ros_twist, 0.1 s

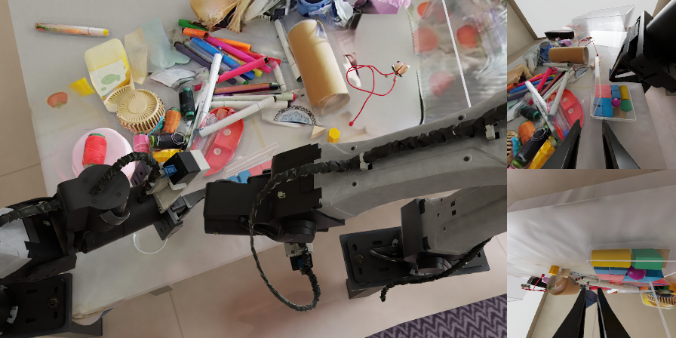R 131 -132 56, 56 -10 -82, -2 99 -13, 16. L 136 -11 76, 40 -81 -42, -91 -38 -14, 30. Camera -107 -52 700, 37 -5 -93, -14 -99 0

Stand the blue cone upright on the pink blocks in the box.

right_twist: {linear: {x: 0.001, y: -0.003, z: 0.002}, angular: {x: 0.03, y: 0.01, z: 0.00}}
right_gripper: {position: 0.014}
left_twist: {linear: {x: 0.000, y: 0.000, z: 0.000}, angular: {x: 0.00, y: 0.00, z: 0.00}}
left_gripper: {position: 0.030}
